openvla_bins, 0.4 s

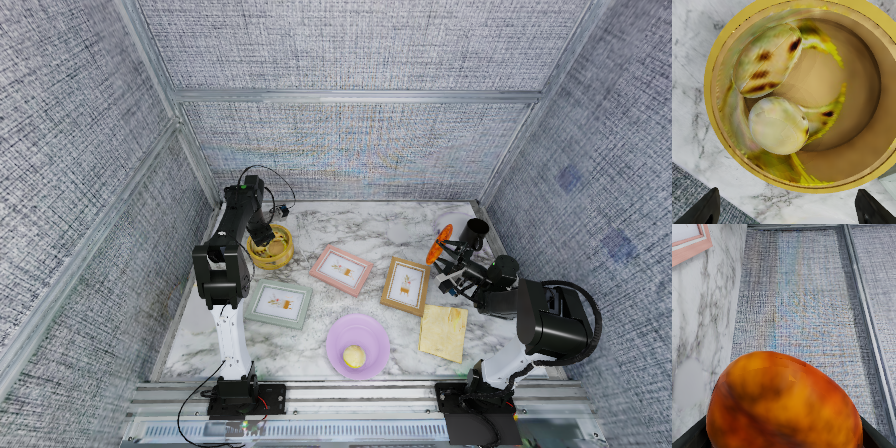R 312 86 858, -77 -48 41, 3 -67 -74, 81. L -264 39 959, -9 48 87, 57 74 -34, 78. Camera 886, 0 -65 -76

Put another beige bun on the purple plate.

128 128 128 128 128 128 209 128 136 140 127 128 130 212
